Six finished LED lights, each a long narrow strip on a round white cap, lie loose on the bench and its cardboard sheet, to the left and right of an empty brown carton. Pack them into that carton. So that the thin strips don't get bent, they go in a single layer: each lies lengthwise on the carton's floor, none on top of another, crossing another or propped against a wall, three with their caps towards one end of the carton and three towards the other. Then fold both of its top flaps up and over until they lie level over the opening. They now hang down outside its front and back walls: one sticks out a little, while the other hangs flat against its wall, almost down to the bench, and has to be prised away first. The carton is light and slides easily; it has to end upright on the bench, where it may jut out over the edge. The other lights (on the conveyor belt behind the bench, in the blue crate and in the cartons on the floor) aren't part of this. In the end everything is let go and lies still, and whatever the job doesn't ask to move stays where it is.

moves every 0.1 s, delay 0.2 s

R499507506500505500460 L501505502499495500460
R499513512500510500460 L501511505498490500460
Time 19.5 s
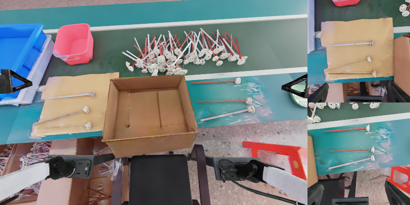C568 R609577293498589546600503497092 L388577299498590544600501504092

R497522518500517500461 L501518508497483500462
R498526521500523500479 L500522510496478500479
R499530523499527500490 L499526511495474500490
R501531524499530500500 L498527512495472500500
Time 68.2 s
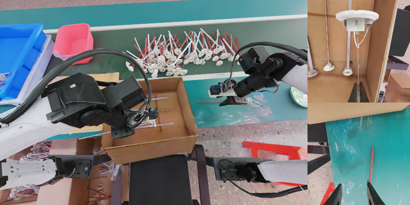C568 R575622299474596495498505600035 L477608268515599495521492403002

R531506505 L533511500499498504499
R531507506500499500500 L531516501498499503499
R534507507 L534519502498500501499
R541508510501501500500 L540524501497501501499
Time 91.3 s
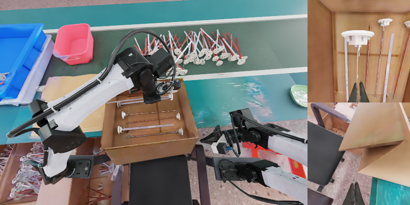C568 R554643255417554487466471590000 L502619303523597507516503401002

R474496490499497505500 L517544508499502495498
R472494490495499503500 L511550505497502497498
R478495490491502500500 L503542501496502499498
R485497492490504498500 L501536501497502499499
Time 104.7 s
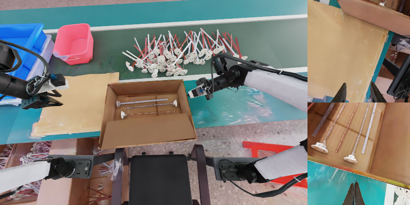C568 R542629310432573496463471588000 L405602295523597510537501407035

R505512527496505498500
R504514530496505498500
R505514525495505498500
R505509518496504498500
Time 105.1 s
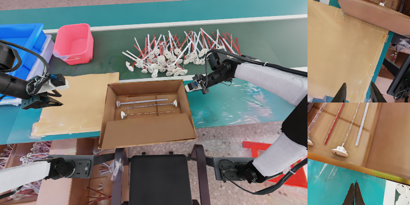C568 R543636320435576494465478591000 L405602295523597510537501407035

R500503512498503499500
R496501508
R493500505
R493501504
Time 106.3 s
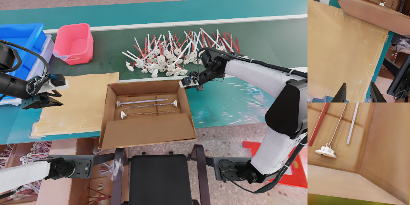C568 R539639325438578492469484594000 L405602295523597510537501407035

R498500504
R498500503
R498500502
R498500501
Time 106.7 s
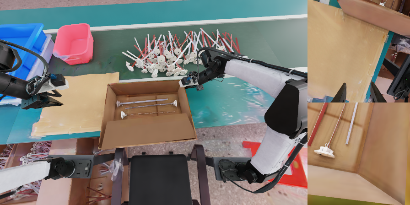C568 R539639325437578493469484594000 L405602295523597510537501407035

hold
hold
hold
hold
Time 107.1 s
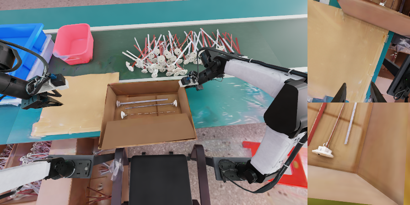C568 R538640326437578493469483594000 L405602295523597510537501407035

R499499500500500501540
R500499500500500501540
R500499500499500501540
R500499499499500501540
R500499500499500500540
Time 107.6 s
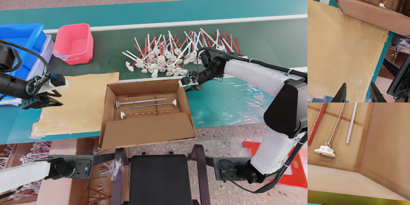C568 R538640326437578493469483593043 L405602295523597510537501407035

R500499499499500500523
R500500499500500500508
hold
hold
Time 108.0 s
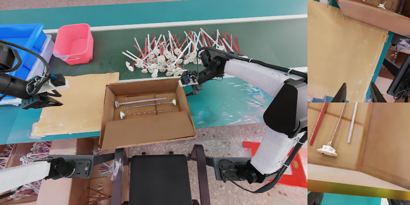C568 R538639326437577493469483594089 L405602295523597510537501407035

hold
hold
hold
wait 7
R503500502495504500460
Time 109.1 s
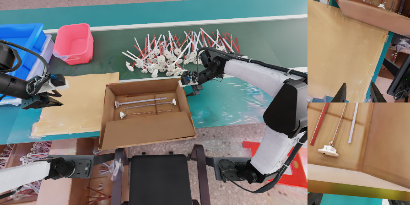C568 R538640326437577493469483594090 L405602295523597510537501407035

R506501504490507500460
R505502508485511501460
R502504513483514501460
R502506516482517502460
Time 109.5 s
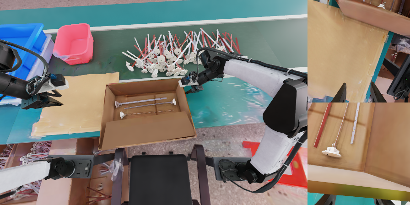C568 R538640324437577489471490595046 L405602295523597510537501407035

R503505516481518502479
R503504516480519503500
R502504516480519504500
R502505516480519505500
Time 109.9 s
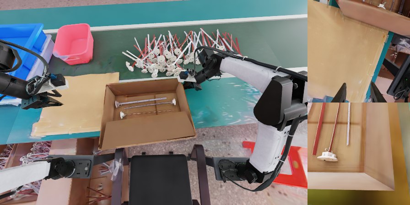C568 R537642326434574484485508599000 L405602295523597510537501407035

R503505515479519506500
R503504515480519507500
R503504515480519508500
R502503515480520508500
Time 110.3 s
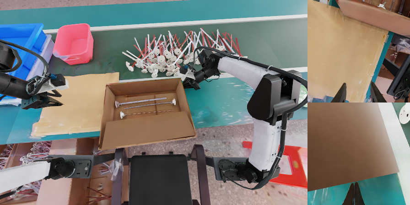C568 R537644329428567482501528596000 L405602295523597510537501407035

R502503515481520509500
R503502510485515506500
R504506505483514506500
R504508506482515507500
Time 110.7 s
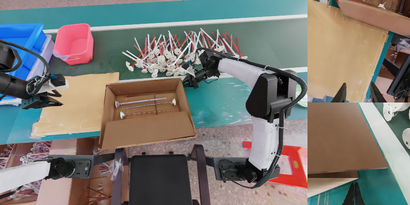C568 R536644333420559485515543589000 L405602295523597510537501407035

R503508506482516508500
R503508505481516508500
R504504502485511505500
R504499501489507503500
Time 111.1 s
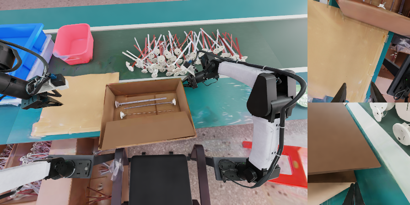C568 R535646335415551489523555580000 L405602295523597510537501407035

R505498503495504502500
R506499504497503501500
R506499504
R506499504
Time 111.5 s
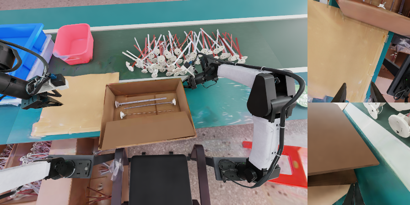C568 R534646334412547490526564572000 L405602295523597510537501407035

R506500504
R504500503
R501500502
hold
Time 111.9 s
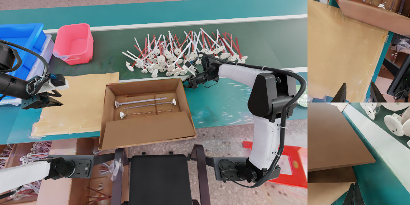C568 R536646335412547491527565571000 L405602295523597510537501407035

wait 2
R499500507500502503500
R498499514500504505500
R490500512500506506500
R483502505498507505500
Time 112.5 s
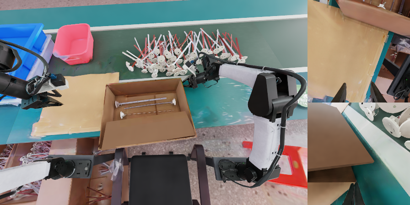C568 R536646336411545492527564572000 L405602295523597510537501407035

R481503497493507504500
R479498495491506503500
R476488501493506503500
R477483504495506503500
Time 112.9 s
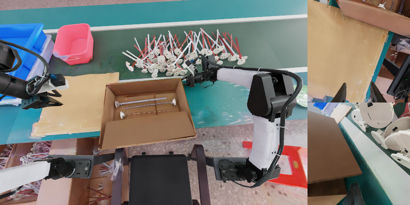C568 R533648341408540501528563572000 L405602295523597510537501407035

R483481506496507504500
R488480506497508504500
R491473510497509507500
R491464515498509509500
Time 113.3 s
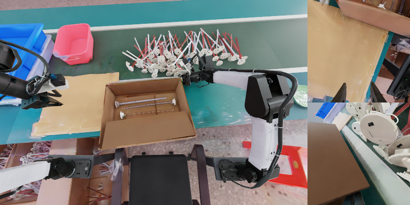C568 R527646344406535505529566569000 L405602295523597510537501407035

R491449520499503512500
R492437525501497513500
R493423525505496511500
R496422519506496508500
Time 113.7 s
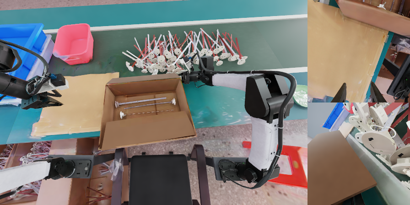C568 R525640347404526507524574563000 L405602295523597510537501407035

R500434498501497503500
R501428489504499502500
R501422476509496500500
R502423464509493497500
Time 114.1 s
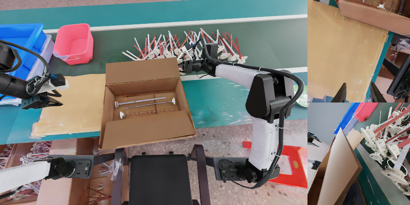C568 R524626351402520504518577562000 L405602295523597510537501407035

R503443457511492495500
R502458459516492495500
R500468464517493495500
R499485461514495494500
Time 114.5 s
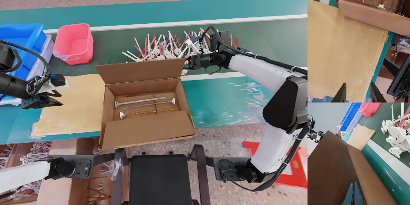C568 R526607340403525498519579558000 L405602295523597510537501407035

R497499458511497493500
R497504460508498492500
R497510463508499491500
R499516466508499491500
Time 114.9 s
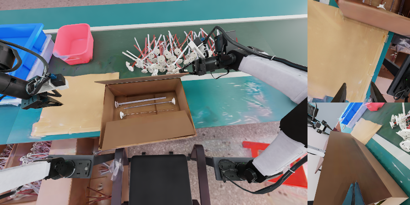C568 R527604328405530495520574564000 L405602295523597510537501407035

R500515473507500492500
R499520479507500491500
R499524481507500491500
R498527483507500490500
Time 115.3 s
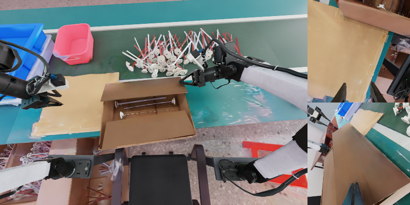C568 R527610318407536494524572565000 L405602295523597510537501407035

R499527487506500490500
R499515493506500493500
R499506496506499496500
R503497497505500495500
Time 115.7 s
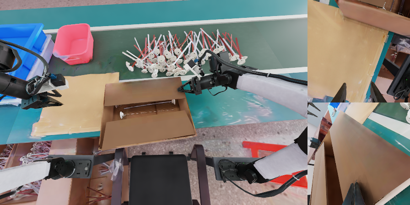C568 R527619313410543495529569566000 L405602295523597510537501407035

R507488497505500495500
R518477500506500496530
R527467505508500497530
R528469511511500499518
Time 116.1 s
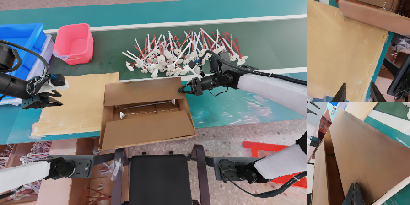C568 R528618311411545492530571564005 L405602295523597510537501407035

R523477513513500499500
R513481507512499500500
R508483504510498500500
R508482504509499500500
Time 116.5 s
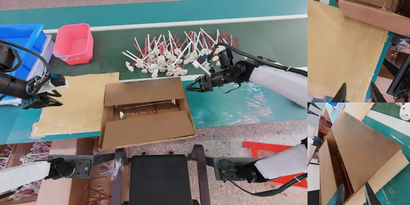C568 R536613312412546493532570564029 L405602295523597510537501407035

R508481505509499500500
R509482504508499501500
R507483504508499501500
R504484504508499501500
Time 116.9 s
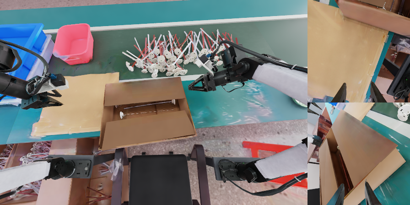C568 R538612313412547493532569564029 L405602295523597510537501407035

R501486503508499501500
R501487502507499501500
R501487502507499501500
R501487502507499501500
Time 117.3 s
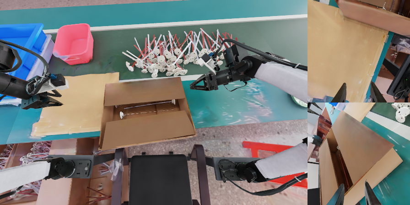C568 R540611313412547494532568565029 L405602295523597510537501407035

R500487502506499501500
R500489501505499500500
R500494500
hold
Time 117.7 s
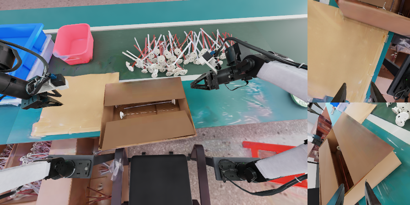C568 R540608314412546496531566569029 L405602295523597510537501407035

R500502500
R500502500
R500502500
R500502500
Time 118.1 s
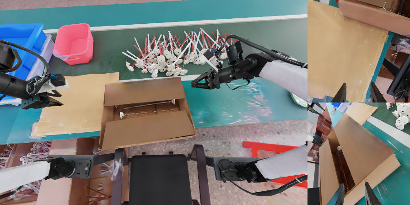C568 R540607314411546496530564570029 L405602295523597510537501407035

R500502500
R500502500
hold
hold
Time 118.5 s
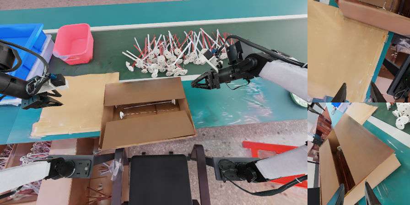C568 R540607314411546496530564570029 L405602295523597510537501407035

hold
hold
hold
hold
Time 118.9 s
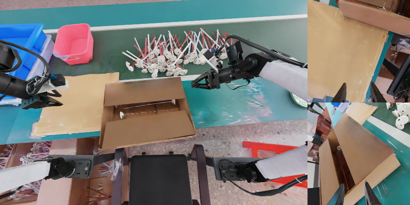C568 R540607314412547496531564570029 L405602295523597510537501407035

hold
hold
hold
hold
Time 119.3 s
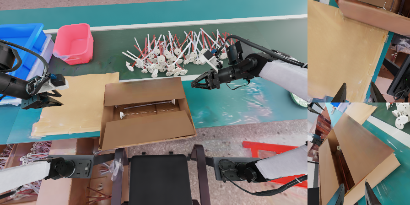C568 R540607314412547496531564570029 L405602295523597510537501407035

done
